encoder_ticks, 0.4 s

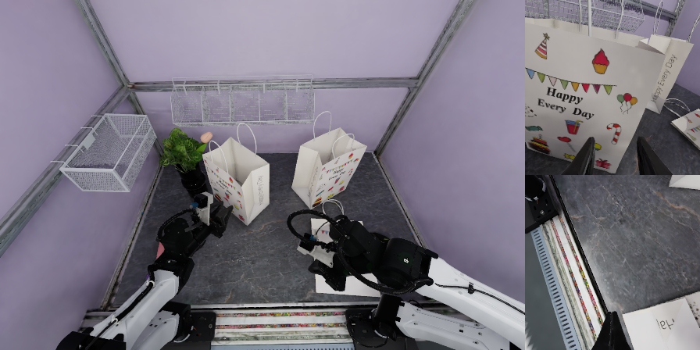R joints 53 56 51 -54 -15 -6, 114 -83 176, 10 57 -82, 89 -41 -17, 0. L joints -9 58 16 36 24 -7, 311 177 197, 82 -56 -11, -55 -82 16, 38. Camera -50 57 793, 64 -1 -77, -2 -100 0
2652,2681,2625,1439,1879,1978,0,1946,2713,2225,2462,2324,1971,38

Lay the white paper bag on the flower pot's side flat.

2910,2707,2674,1495,2057,2059,0,2125,2887,2338,2773,2575,1834,38
